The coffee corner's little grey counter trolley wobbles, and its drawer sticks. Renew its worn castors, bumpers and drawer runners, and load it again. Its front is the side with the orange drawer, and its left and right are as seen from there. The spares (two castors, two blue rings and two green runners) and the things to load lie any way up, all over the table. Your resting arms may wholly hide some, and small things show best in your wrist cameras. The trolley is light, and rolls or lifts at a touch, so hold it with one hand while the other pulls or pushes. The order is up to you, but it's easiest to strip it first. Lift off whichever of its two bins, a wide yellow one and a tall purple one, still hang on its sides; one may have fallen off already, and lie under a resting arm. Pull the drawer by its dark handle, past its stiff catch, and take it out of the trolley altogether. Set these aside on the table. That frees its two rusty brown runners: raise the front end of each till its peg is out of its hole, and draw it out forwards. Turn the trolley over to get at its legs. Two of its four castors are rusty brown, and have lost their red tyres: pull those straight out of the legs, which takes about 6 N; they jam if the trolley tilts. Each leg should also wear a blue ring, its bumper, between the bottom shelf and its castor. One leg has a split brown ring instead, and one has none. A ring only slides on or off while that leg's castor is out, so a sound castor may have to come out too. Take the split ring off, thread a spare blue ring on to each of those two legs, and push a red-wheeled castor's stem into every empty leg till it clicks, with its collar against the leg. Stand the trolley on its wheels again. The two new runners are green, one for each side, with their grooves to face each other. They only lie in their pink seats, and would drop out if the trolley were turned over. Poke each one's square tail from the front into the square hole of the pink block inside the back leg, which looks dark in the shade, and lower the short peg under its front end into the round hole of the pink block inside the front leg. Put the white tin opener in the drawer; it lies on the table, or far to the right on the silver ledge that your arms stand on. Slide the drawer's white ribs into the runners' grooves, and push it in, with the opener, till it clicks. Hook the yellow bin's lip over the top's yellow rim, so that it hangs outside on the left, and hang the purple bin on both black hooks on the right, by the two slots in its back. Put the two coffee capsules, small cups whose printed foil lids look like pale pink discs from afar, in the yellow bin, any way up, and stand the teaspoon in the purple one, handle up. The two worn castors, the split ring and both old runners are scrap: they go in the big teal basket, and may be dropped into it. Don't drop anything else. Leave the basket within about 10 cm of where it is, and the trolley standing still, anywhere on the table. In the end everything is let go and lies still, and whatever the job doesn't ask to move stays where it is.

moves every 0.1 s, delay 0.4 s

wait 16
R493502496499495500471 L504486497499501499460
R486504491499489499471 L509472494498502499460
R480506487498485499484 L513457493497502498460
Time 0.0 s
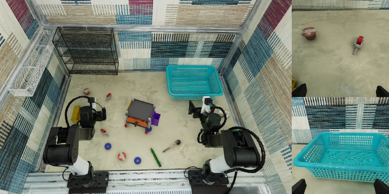C555 R577706392488506599599504512093 L427729390498549587600501501092

R483503489499487499500 L511461498500502498478
R481500488500485499500 L510465496497502498487
R479500487501483499500 L510473490493501497500
R476502484500481499500 L514465488492502497500
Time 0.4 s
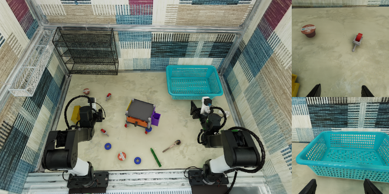C555 R574708391482509598598504517064 L429724388500551586600500500044

R473502483500479498500 L520457486493503497500
R472501482500478498500 L523460482492504497500
R472502482500478498500 L526470476489504496500
R471504481499478499500 L527480471487503497500
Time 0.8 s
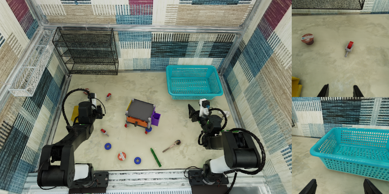C555 R569710387470510595595504530064 L433713386503554584600498497032

R471506480499478499500 L529484469486503498500
R471507479498478499500 L529485468486503499500
R471508479498478498500 L528488468487502500500
R471510479497477498500 L527491468488501501500
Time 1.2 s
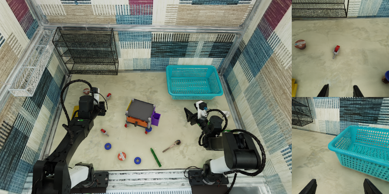C555 R562710383452511587588503547064 L442701382512558581599495490032

R472510479497477498500 L527494467488501501500
R471510479497477499500 L526495468489501502500
R471508480497477499500 L526495470490500503500
R470507481497477499500 L526497471491500504500
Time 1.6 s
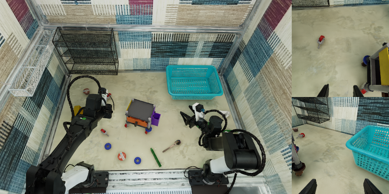C555 R556711379438512577578502563064 L455698373518568571598492482032

R471504482498477499500 L526500472492500505500
R471506481498477499500 L524503473492499506500
R474507481497478499500 L521502476493499507500
R480506484497483499500 L512499484496497505500
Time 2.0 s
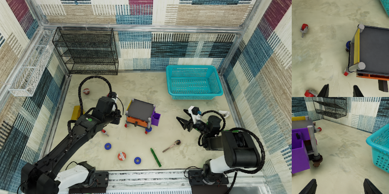C555 R549714373424515564565503576064 L467697363523576562596492475032

R483504486497485500500 L508498488498496505500
R484504487497486500500 L507497489499497505500
R484503488498487500500 L509496491499498505500
R486503490498488500500 L507496492499498504500
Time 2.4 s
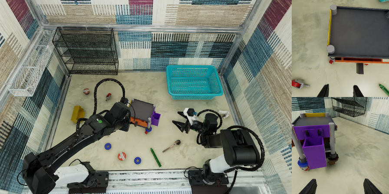C555 R542716369415517549551503586064 L478700354522582553595494469032

R488503491498489500500 L503496495500497504500
R490502492497490501500 L502496496500497504500
R490502492497491501500 L502495496501497503500
R490502492497491501500 L502495497501498503500
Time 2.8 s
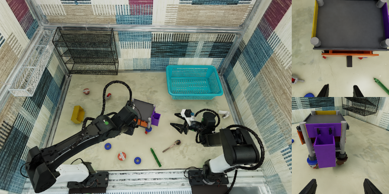C555 R539717366411518541543503590064 L482700350520584551595497468032

R490501492498491501500 L501495497501498503500
R491501492498492501500 L501495498501498503500
R493500493498493501500 L499495499501498503500
R494500494497494501500 L497495501501497503500
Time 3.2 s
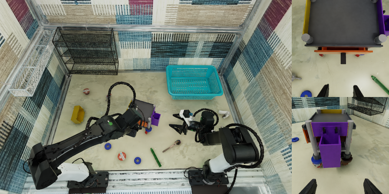C555 R537717365409518537538504592064 L484701348519584550594498467032

R495500495497495501500 L496494502501497503500
R495499496498495501500 L496494502502497502500
R495499496498495501500 L495494502502498502500
R496499497499496501500 L495494502502498502500
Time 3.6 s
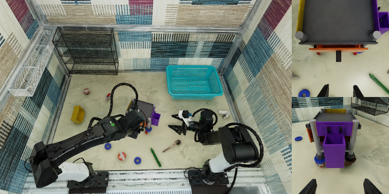C555 R536718364408519534535504593064 L486701347519585549594498467032

R498500497498497501500 L496495502501498502500
R499501498 L497496502
L498499501
L499502500
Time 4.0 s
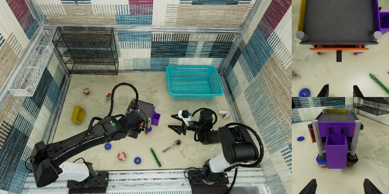C555 R535717364407518531533505594064 L485701347517585550595500468032

hold
hold
hold
hold
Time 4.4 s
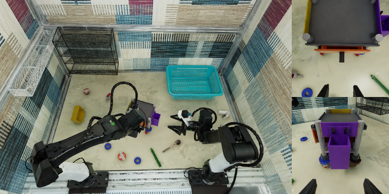C555 R535718363406518529531507595064 L485699347516585551595501469032

hold
L489501502497495495487
L478502505493489490487
L469504506491485485493
L467507503489485482500
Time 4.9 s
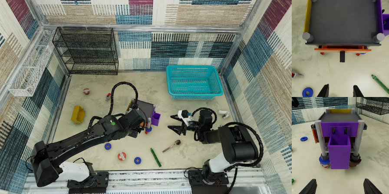C555 R535718363406518529531507595064 L485700347515585551595501469032

L473510500489488479500
L479511502489490477500
L484512504491492475500
L488510507493493473500
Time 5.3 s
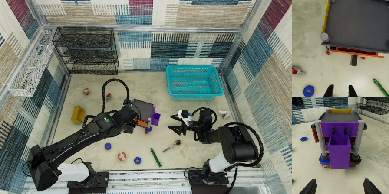C555 R535718363406518529531507595064 L475700351516586549598491485019

L494510510495496471500
L498508513497499470500
L503508515500502469500
L506507517502504469500
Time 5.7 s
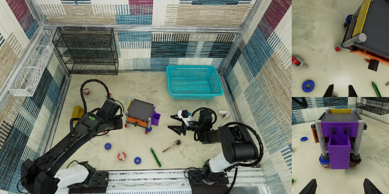C555 R535718363406518529531507595064 L464704353524587543596471505019

L510507519504507468500
L512507522505508468500
L514506523506510468500
L515504523507511468500
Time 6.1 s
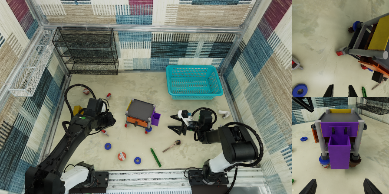C555 R535718363406518529531507595064 L458709358540581543584449518019

L517502524509512468500
L518501523510513468500
L520500522510514469500
L521499522509515469500
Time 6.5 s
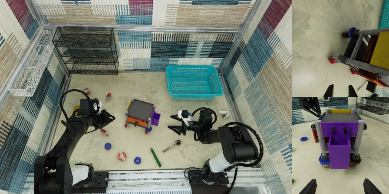C555 R535718363406518529531507595064 L458715366560568541566428521019

L523498521509517469500
L524497520509518469500
L523491521510518471500
L521485519512517474500
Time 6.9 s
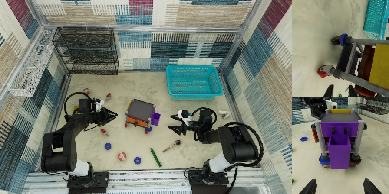C555 R535718363406518529531507595064 L461721374578550537547413517019

L518482514512516477500
L514481505510513483500
L512483501508512486500
L510485500507512487500
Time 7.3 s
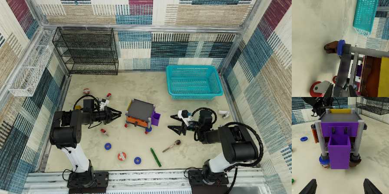C555 R535718363406518529531507595064 L466728382591529529526405515019

L510489500506512488500
L509493498505511489500
L509492497505511490500
L509491497505511491500
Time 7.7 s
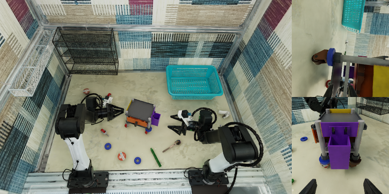C555 R535718363406518529531507595064 L469727386596517524515402509019

L508491497506511491500
L506490494506510493500
L504491491505508495500
L502489490506507498500
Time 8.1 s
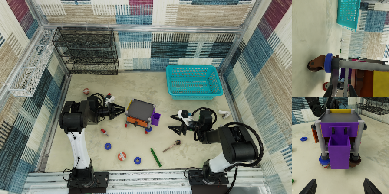C555 R535717363406518529531506595064 L471729388598509520507401509019

L502490490506507499500
L502493490504506499500
L502493490504506499500
L502493492505505499500
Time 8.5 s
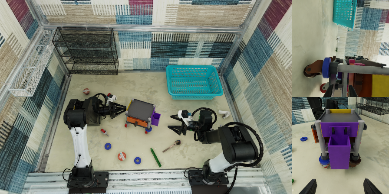C555 R535717363406518529531506595064 L472728390598504517503400508019

L501494494504503499500
L501495496503502500500
L500498498
hold
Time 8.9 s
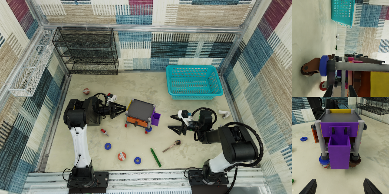C555 R535717363406518529531506595064 L472727388599503514502400506019

hold
hold
hold
hold
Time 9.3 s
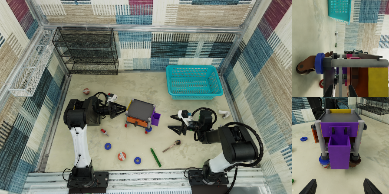C555 R535717363406518529531506595064 L472726387599502512502400503019

hold
hold
hold
hold
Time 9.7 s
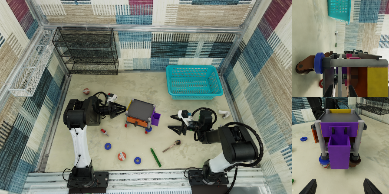C555 R535717363406518529531506595064 L472726387599502511502400503019

hold
L498501500
L496503499
L497503499
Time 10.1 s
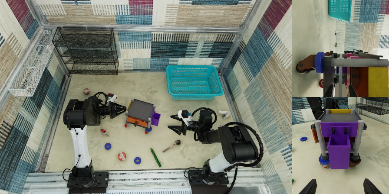C555 R535717363406518529531506595064 L472726387599502511502400503019

L498502499
L498501500
L498501500
L505501497499502500500
L511501494499504500500
L516500492500505499500
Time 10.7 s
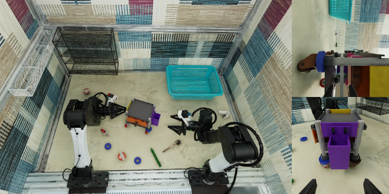C555 R535717363406518529531506595064 L472727386599503511502400503019

L519500490500506499500
L518500491500506499500
L515502492499505500500
L509504494498503500500
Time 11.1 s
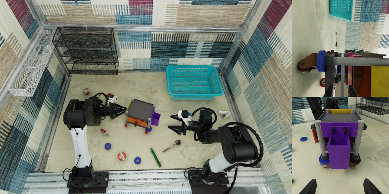C555 R535717363406518529531506595064 L474727385600503509502400504019

L508505495498503500500
L507504495499503500500
L509503495499503500500
L507503495499503500500
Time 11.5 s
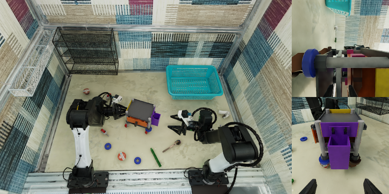C555 R535717363406518529531506595064 L480726383600502504502400503019

L507503496
L507503496499503500500
L508502495499503500500
L506502496
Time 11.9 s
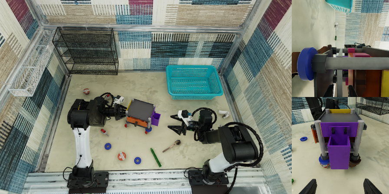C555 R535717363406518529531506595064 L482726382600502501502400503019

L504502497
L501502499
hold
L501502499
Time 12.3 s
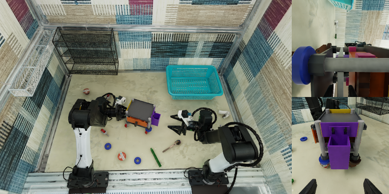C555 R535717363406518529531506595064 L484726380600502499502400503019

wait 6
L500501500500501500481
L500501500500501500481
L500501500500501500494
hold
hold
